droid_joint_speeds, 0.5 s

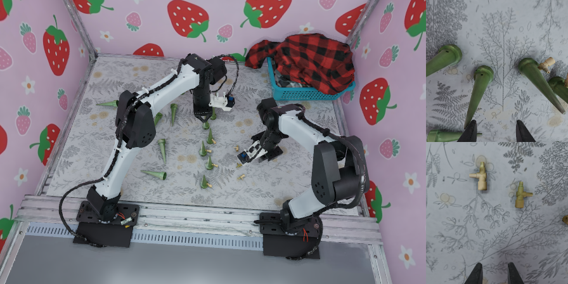R joints 19 87 55 -60 -9 -106, 219 -202 64, -8 14 -99, 82 57 1, 22. L joints -38 135 131 -84 3 43, 357 8 105, -1 -6 -100, -99 -14 2, 35. Camera -186 -38 876, 49 1 -87, 6 -100 2

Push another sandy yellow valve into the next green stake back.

[0.19, 0.11, 0.03, 0.10, 0.00, 0.19, 0.75, 0.02, 0.01, 0.03, 0.00, 0.00, -0.05, 0.62]
